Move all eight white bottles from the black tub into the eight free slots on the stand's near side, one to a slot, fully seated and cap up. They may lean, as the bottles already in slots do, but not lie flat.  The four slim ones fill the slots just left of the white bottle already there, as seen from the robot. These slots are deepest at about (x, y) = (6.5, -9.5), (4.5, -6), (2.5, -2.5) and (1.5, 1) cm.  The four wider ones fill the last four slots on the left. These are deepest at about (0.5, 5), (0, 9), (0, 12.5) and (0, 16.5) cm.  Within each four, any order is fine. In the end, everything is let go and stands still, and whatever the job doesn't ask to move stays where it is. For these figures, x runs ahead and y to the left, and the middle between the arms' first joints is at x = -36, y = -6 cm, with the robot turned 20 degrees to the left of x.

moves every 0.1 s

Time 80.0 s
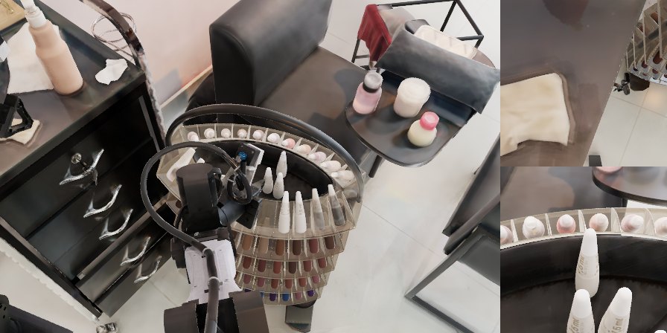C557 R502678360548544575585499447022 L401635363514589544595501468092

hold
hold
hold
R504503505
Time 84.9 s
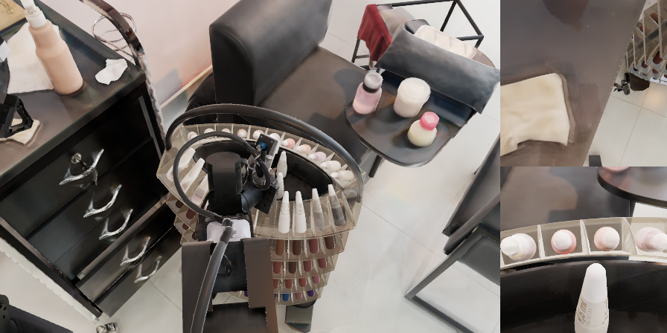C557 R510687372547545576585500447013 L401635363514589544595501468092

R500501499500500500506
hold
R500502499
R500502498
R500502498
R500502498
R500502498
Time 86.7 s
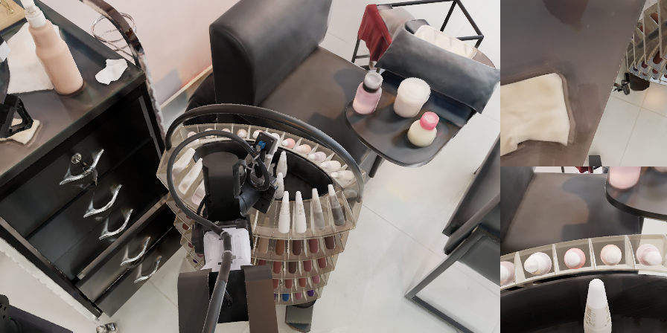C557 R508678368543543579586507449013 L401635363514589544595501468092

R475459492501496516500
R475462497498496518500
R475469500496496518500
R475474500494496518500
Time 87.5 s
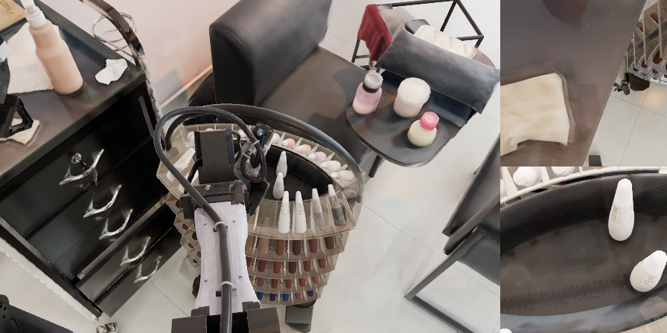C557 R498676359525576561587511451013 L401635363514589544595501468092

R480521501485494504500
R481520504488494502500
R484510506494495501500
R488505510498495499500
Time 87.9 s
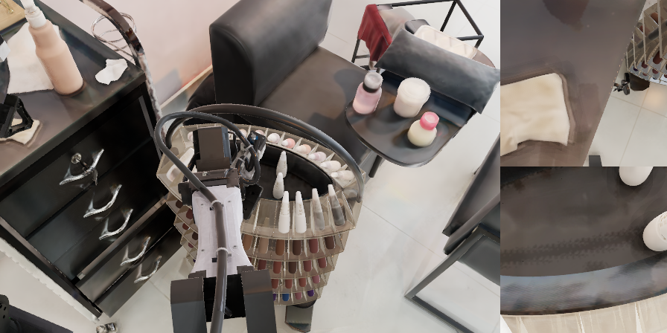C557 R495686358521585549588505453013 L401635363514589544595501468092

R491502512501495498500
R492503513501494497500
R493500511501495497500
R495501509501496496500
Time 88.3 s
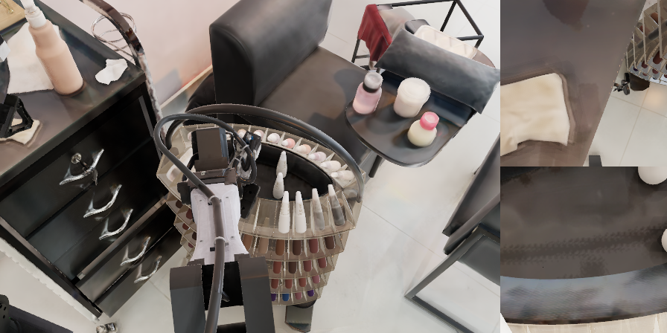C557 R494689360520585549590504456013 L401635363514589544595501468092

R497500509502497496500
R498500509502497496500
R498501507501498496500
R498503505501498496500
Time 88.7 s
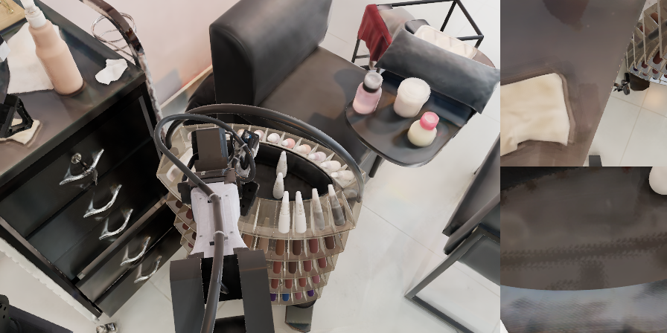C557 R494691362520584550591503458013 L401635363514589544595501468092

R498504505501498496500
R498502503500499496500
R498503500499499496500
R497501500500499497500
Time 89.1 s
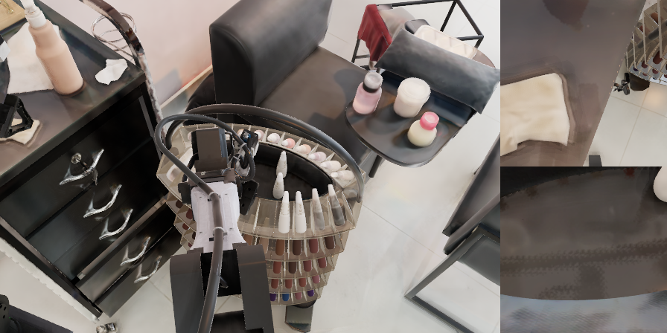C557 R494692363521584551591503458013 L401635363514589544595501468092

R497500500500499497500
R497500499
R498500499
hold
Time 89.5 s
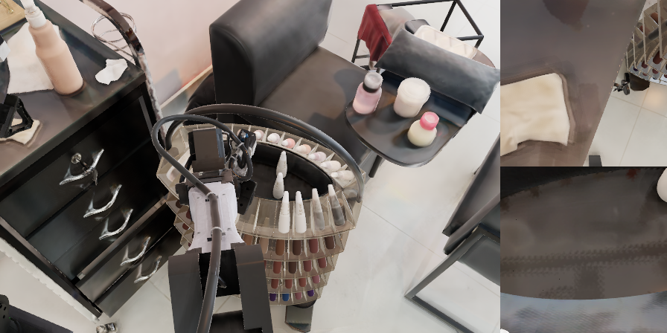C557 R493691363521583551591502459013 L401635363514589544595501468092

hold
hold
hold
hold
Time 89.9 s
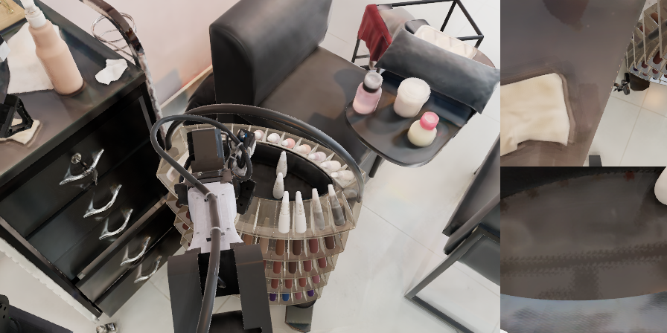C557 R493691363522583551591501459013 L401635363514589544595501468092

R500501499499500500514
R499500499500500500510
hold
hold
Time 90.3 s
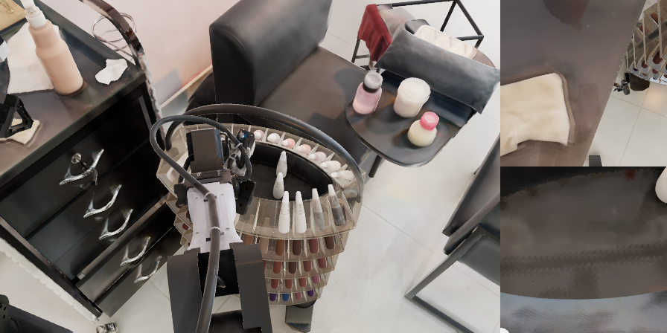C557 R493692363523583551591500459023 L401635363514589544595501468092

hold
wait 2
R502495504505501499500
R503490507511502497500
R506484510516504494500
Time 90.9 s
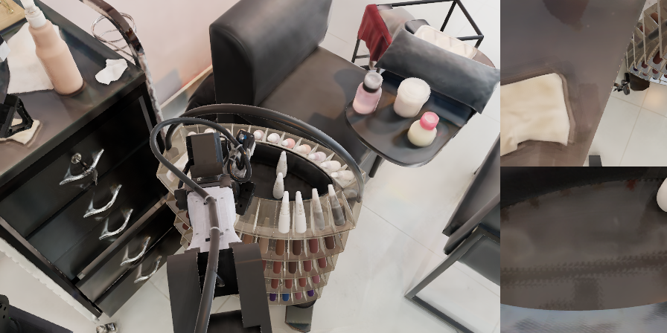C557 R493692365524579556591501459023 L401635363514589544595501468092

R508478511518506493500
R513473511519510491500
R516473509518514490500
R519476505515517489500
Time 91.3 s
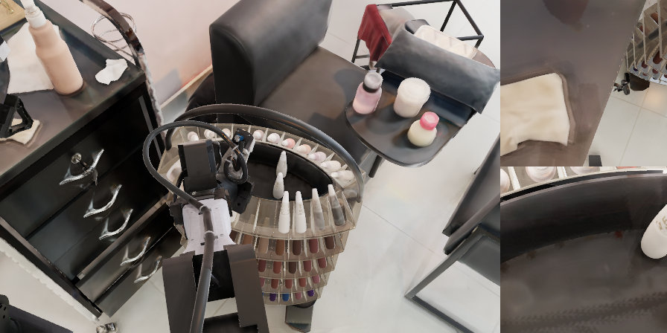C557 R495688368536566566588500452023 L401635363514589544595501468092

R521477503514520488500
R522480502513522488500
R522485502512522489500
R517488503510517492500
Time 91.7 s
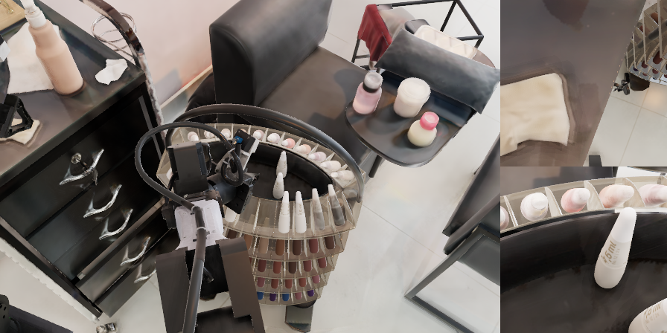C557 R501686368555554564578494438023 L401635363514589544595501468092

R516483506512517493500
R515478508515518492500
R516477509517519491500
R517477507518520490500
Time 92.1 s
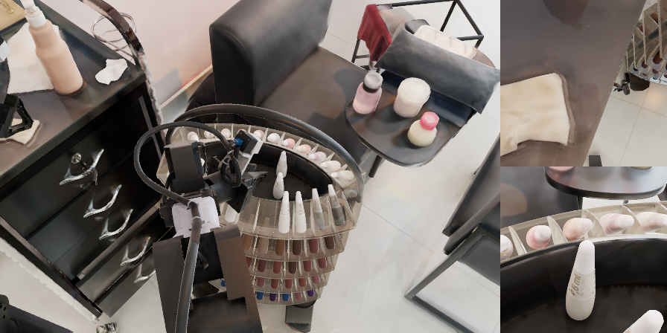C557 R505683369569541559567494426023 L401635363514589544595501468092

R513480506514515493500
R508483504510510496500
R503485505507506499500
R501487507507504500500
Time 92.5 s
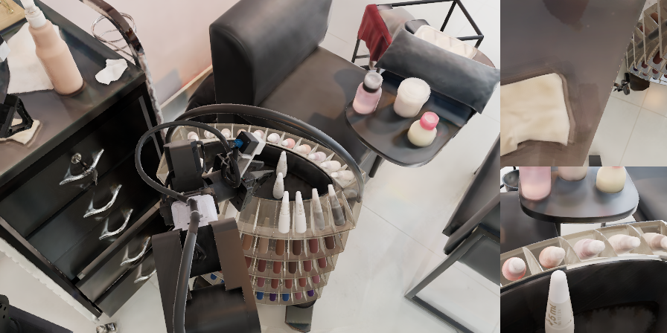C557 R508681369577534555560495420023 L401635363514589544595501468092

R499489507506503501500
R499491506505502501500
R499493505504501501500
R500496503
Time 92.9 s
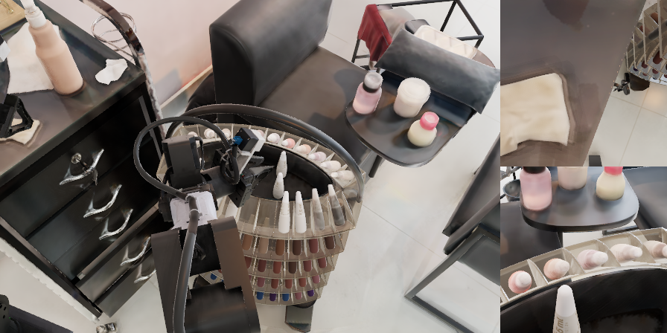C557 R508679370578532554558498419023 L401635363514589544595501468092

R500498502
hold
hold
hold
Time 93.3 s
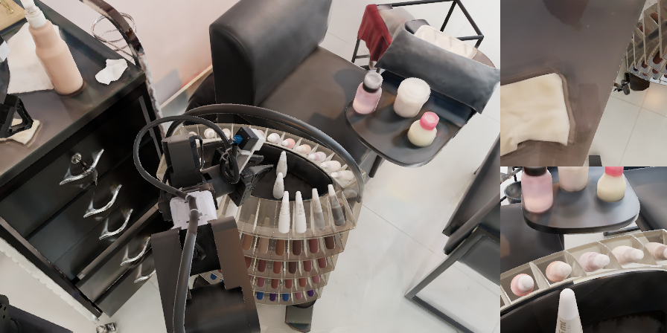C557 R507679370578532555558499419023 L401635363514589544595501468092

hold
R503501502501498499500
R505503504503496497500
R509509502500495494500
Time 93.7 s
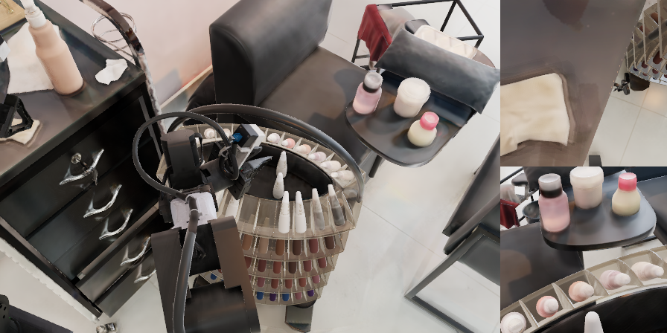C557 R507675373576525559559510420023 L401635363514589544595501468092

R513519497493494491500
R516523498490494491500
R517523499490494492500
R514521501490494493500
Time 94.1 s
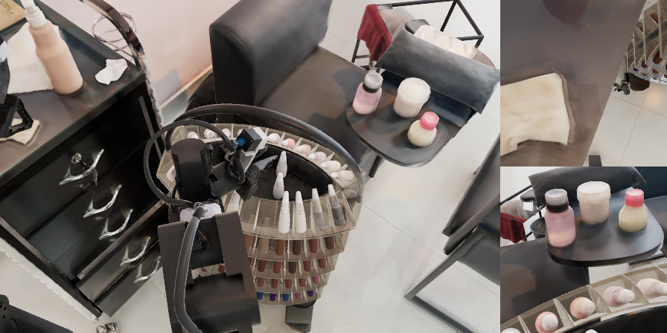C557 R510677375576519562562509422023 L401635363514589544595501468092

R511520500490495494500
R509518500491495496500
R509517500492496497500
R510517501493496497500
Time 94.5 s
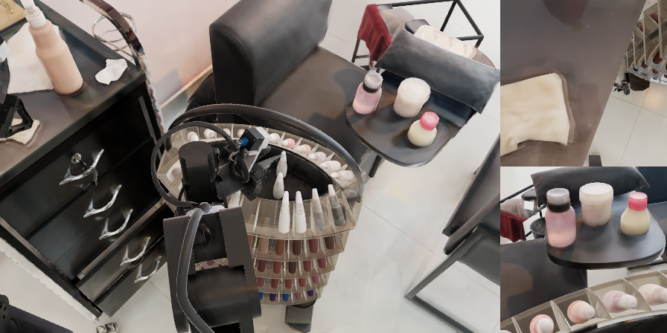C557 R512679376575518564564505423023 L401635363514589544595501468092

R510517501493497498500
R508515500493497498500
R506512499494497499500
R504509498495497499500
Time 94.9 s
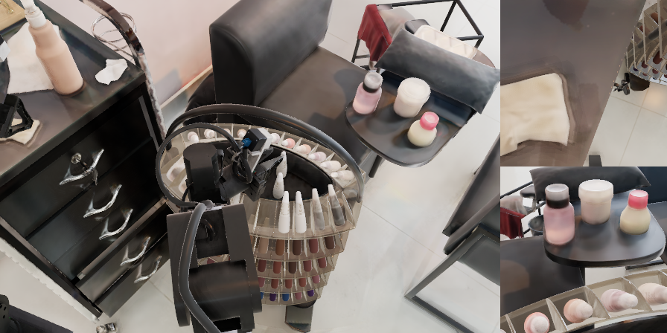C557 R513681377575518564564503423023 L401635363514589544595501468092

R504509498495497499500
R505509498495498499500
R505509498495498499500
R504508497496498499500
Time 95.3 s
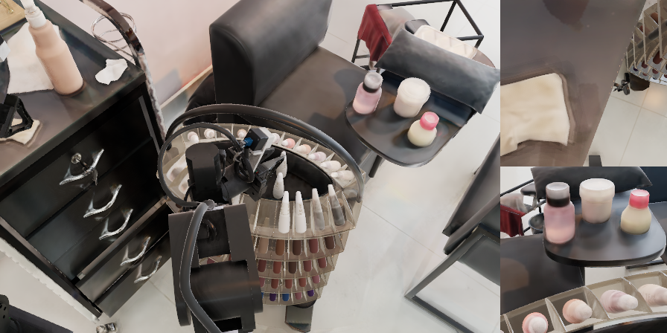C557 R514682377574519564565501424023 L401635363514589544595501468092

R502507497497498499500
R500504498
hold
hold
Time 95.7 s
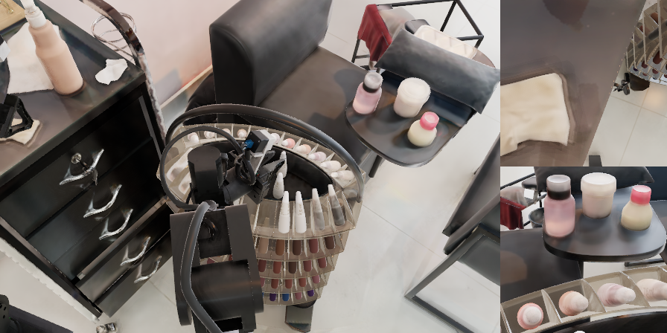C557 R514683376573520565566499425023 L401635363514589544595501468092

R503502503
R505504506
R506505508
R505501510
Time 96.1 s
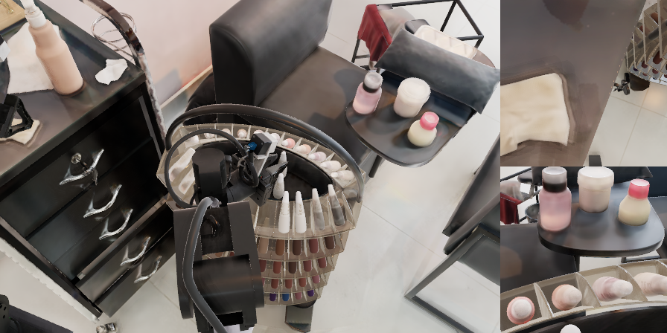C557 R516686377574521564566498425023 L401635363514589544595501468092

R503497512
R502496512
R502496512
R502496513
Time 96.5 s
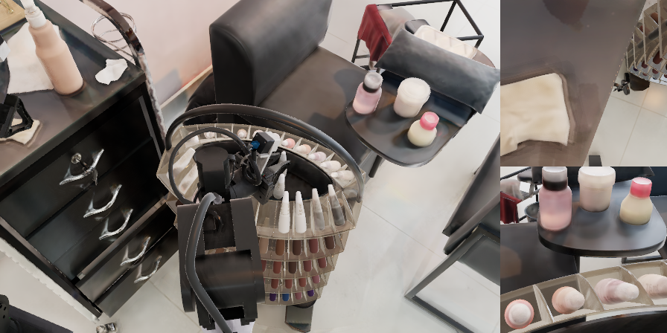C557 R517688378574522564566497425023 L401635363514589544595501468092

R502494512
R500493510503500500500
R500491508503500500500
R499491507503500500500
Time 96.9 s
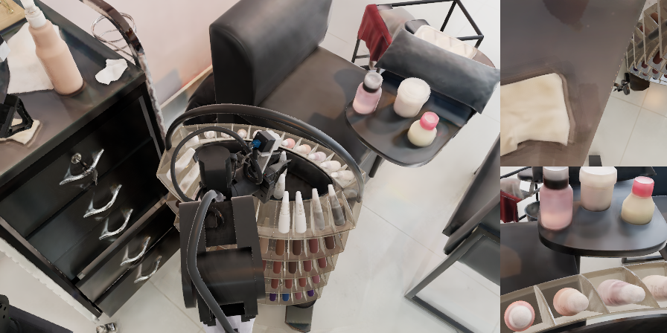C557 R517688379573522564566497425023 L401635363514589544595501468092

R499491507504500500500
R499491507504500501500
R499493505
R500495503
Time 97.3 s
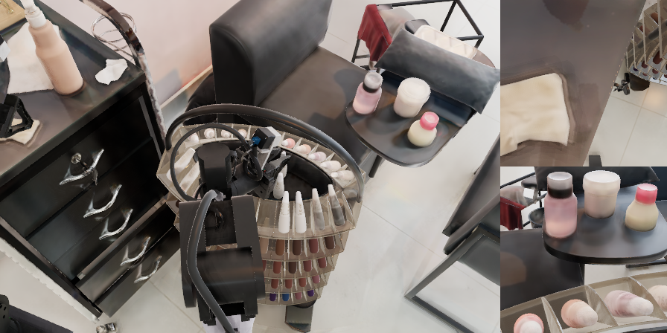C557 R517686381573520565566499425023 L401635363514589544595501468092

R500498501
hold
hold
R500499500500500500495
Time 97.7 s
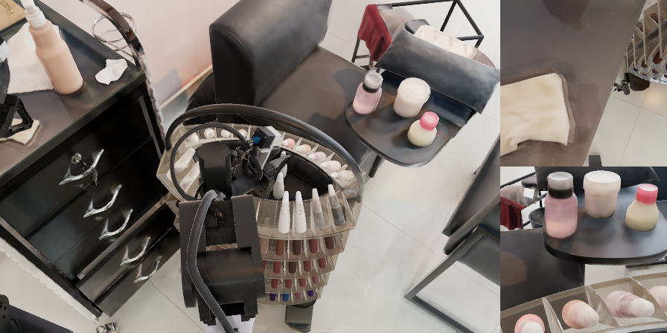C557 R517686381573520565567499425022 L401635363514589544595501468092

R500499500500500500495
R500498500500500500492
R500498500501500500492
R500498500501500500493
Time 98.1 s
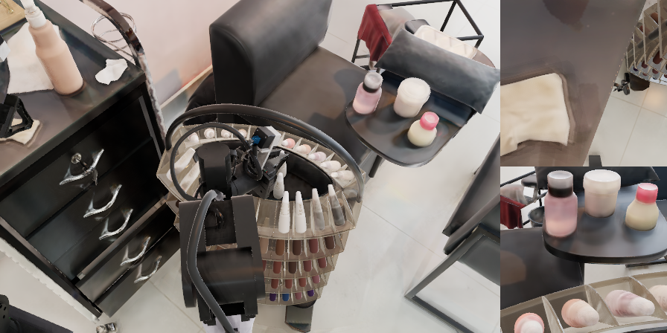C557 R517687381573520565567498425013 L401635363514589544595501468092

R500498500501500500495
R500498500501500500495
R500498500501500500495
R500498500501500500506
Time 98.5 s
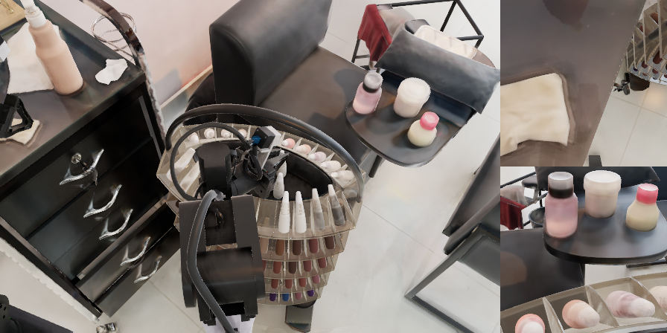C557 R517686381573520565567499425013 L401635363514589544595501468092

hold
hold
hold
R499495499508500502500
R499491497515500504500
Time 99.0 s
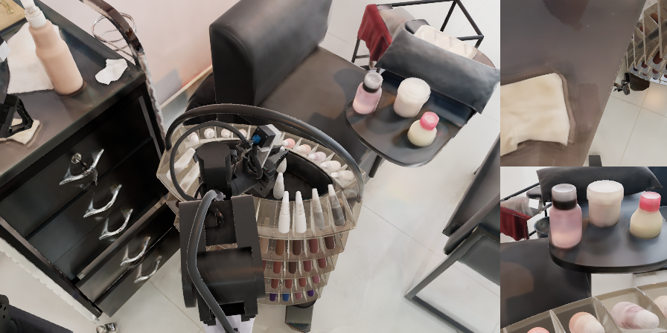C557 R517683382573515567566506426013 L401635363514589544595501468092

R498492492517500507500
R497498488515500508500
R494494484508499509500
R491488482500497510500
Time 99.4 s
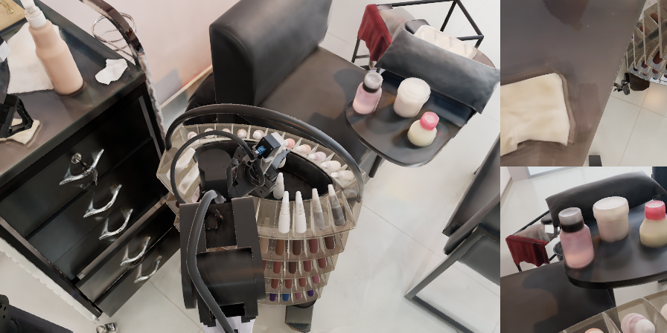C557 R517681379573512567565519426013 L401635363514589544595501468092

R488478480494495509500
R484467483494494508500
R480470484491492506500
R478476485488490505500
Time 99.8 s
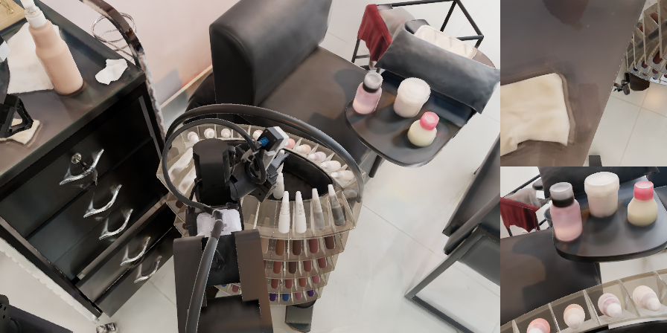C557 R515674372569528567567511427013 L401635363514589544595501468092

R478479488487490506500
R480477493489491507500
R480476495490492509500
R480480494488492509500
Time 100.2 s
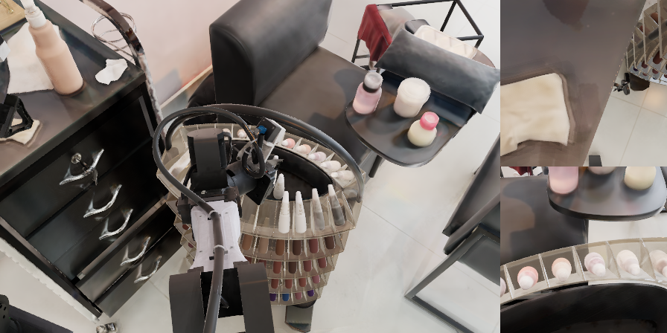C557 R512671367562547563572498431013 L401635363514589544595501468092

R478487492488491510500
R477493491488490511500
R476506488488488510500
R476515488489487509500
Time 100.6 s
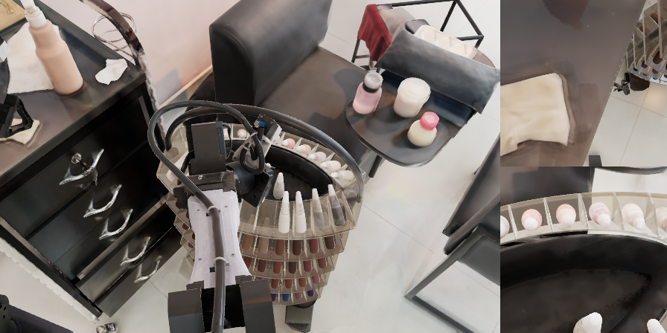C557 R507673363551563558578494438013 L401635363514589544595501468092

R478523490491486506500
R482528489492485502500
R486525489493488500500
R489522491496489498500
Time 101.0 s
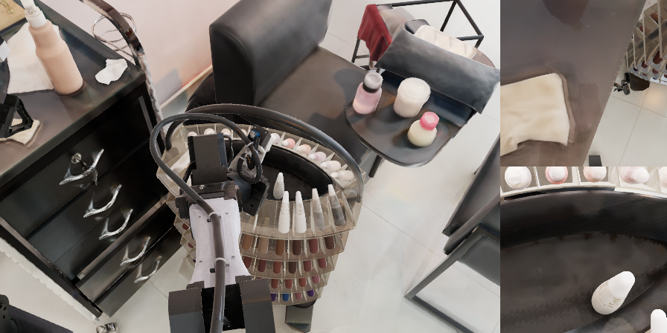C557 R503680361542568560584494447013 L401635363514589544595501468092

R491518494500491497500
R493519492499492496500
R494515491498493496500
R494512493498494496500
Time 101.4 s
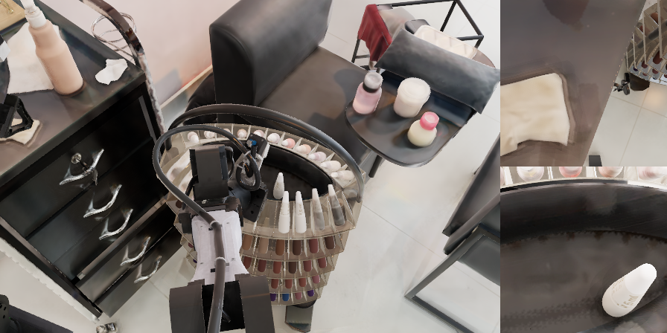C557 R503684361540566564587495451013 L401635363514589544595501468092

R494512493499495497500
R493513493499496497500
R493514493498496497500
R493514493497496497500
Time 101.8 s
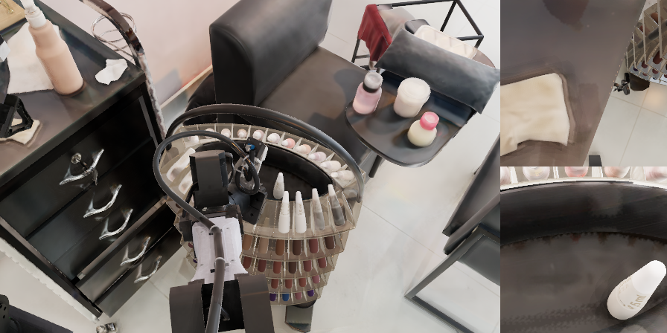C557 R502686361539564566588495452013 L401635363514589544595501468092

R494516493497497497500
R495516492496497497500
R495516492495497497500
R495515492495497497500
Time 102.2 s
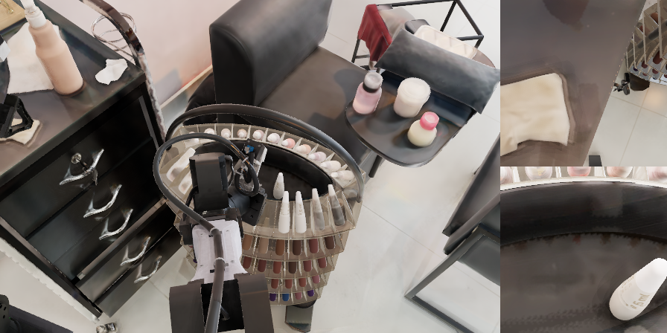C557 R502686361539563567588496453013 L401635363514589544595501468092

R495514493495498497500
R495514493495498498500
R495514493495498498500
R497511493496498498500
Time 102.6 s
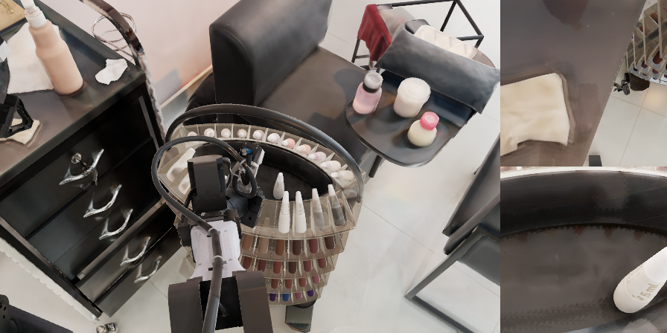C557 R501688360538564566589494454013 L401635363514589544595501468092

R499507495497499498500
R500503498
hold
hold
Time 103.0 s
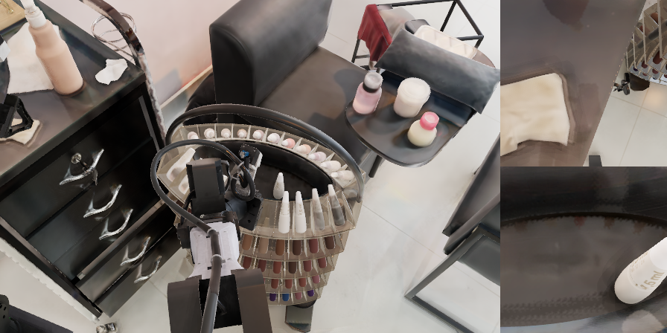C557 R500690360538565566589492456013 L401635363514589544595501468092

hold
hold
hold
hold
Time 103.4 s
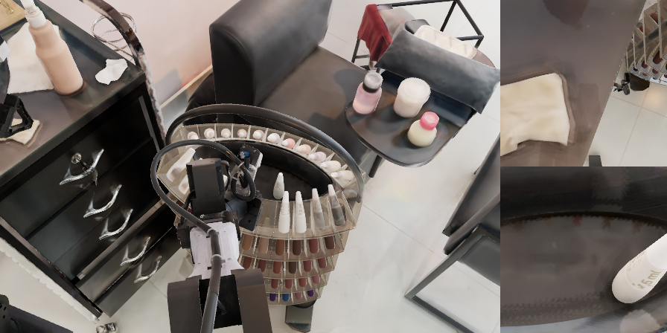C557 R501690359539565565589492455013 L401635363514589544595501468092

hold
hold
R500499500500500500514
R500499500500500500510
hold
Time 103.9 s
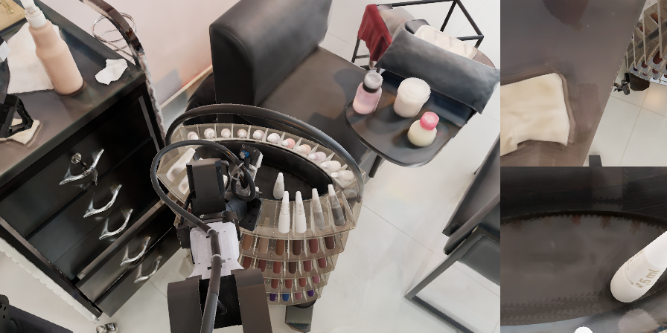C557 R501690359539565565589491455024 L401635363514589544595501468092

hold
hold
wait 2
R500495500503494503500
R501492500505488505500
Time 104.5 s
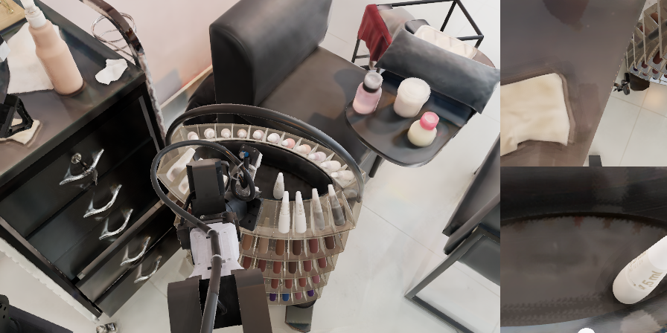C557 R500690359537564567590492457023 L401635363514589544595501468092

R504488496507482505500
R509483495508480505500
R513480493509478503511
R515479492510478501511
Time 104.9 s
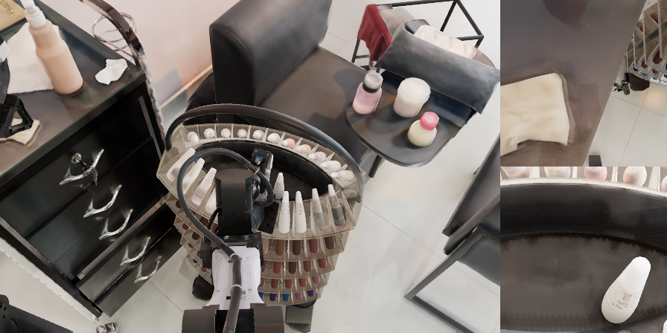C557 R506685358525558577596499470031 L401635363514589544595501468092

R515479491511478500506
R513479491511478500500
R510481491510479500500
R507482492509480500500
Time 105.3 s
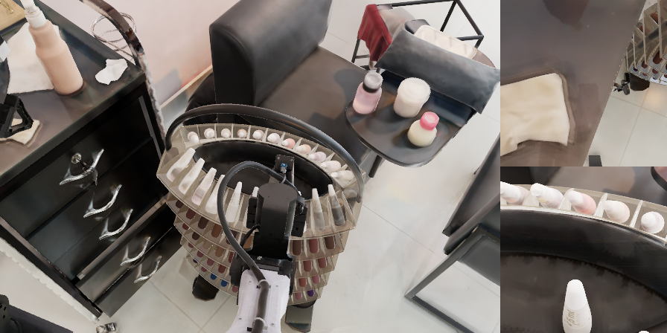C557 R514680355513550586599500484033 L401635363514589544595501468092

R499486495507485500500
R494490497505489500500
R492493498504492501500
R496494497503495501500
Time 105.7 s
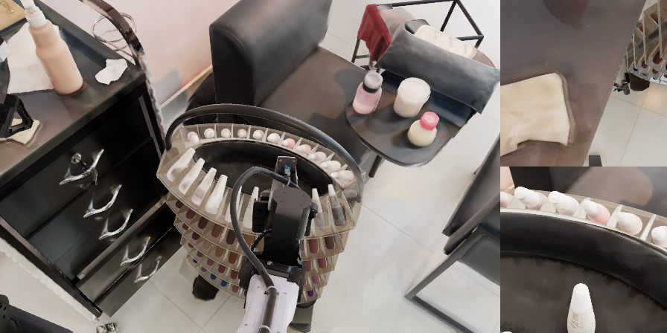C557 R514678354506548588600500493033 L401635363514589544595501468092

R498494497503496501500
R499494497503497501500
R499494498502498501500
R499496499
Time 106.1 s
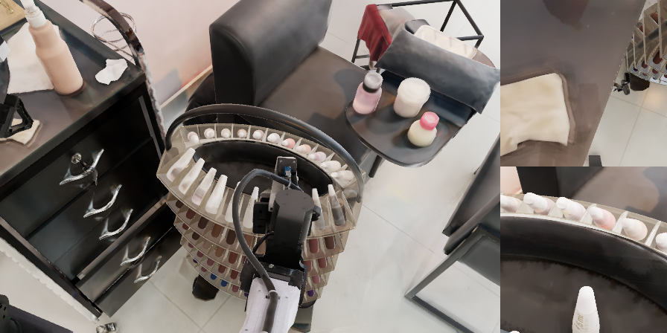C557 R513677354503545589600501496034 L401635363514589544595501468092

hold
hold
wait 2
R502506507498501500500
R502511514497501500500
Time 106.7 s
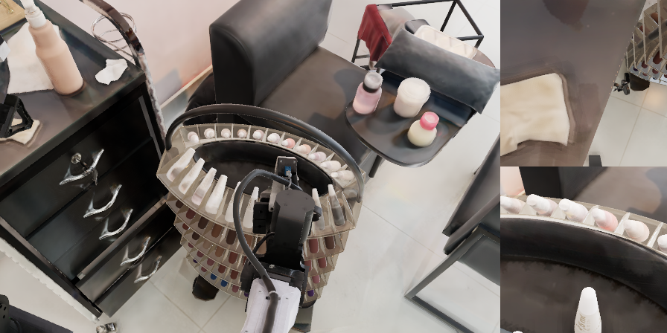C557 R513678354502546589600502496034 L401635363514589544595501468092

R503516522496501499500
R504513527
R504507526500501498500
R502505524
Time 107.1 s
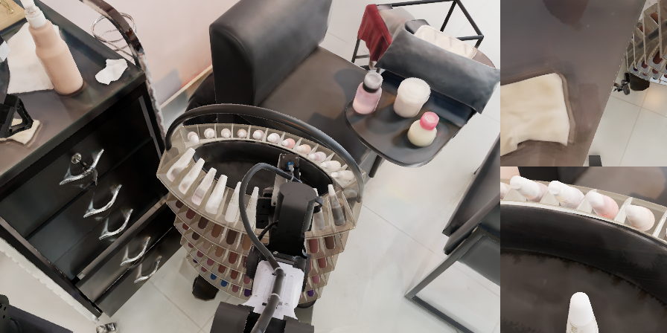C557 R515684359502550586600502496034 L401635363514589544595501468092

R501504522
R500503520
R500502518
R500500516
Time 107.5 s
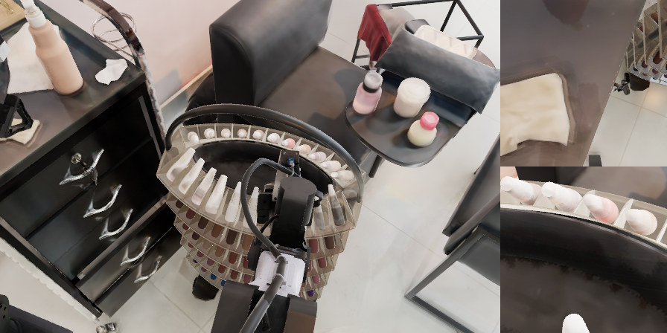C557 R515686362502550586600502496034 L401635363514589544595501468092

R499500516
R499500517
R499502517
R499501515
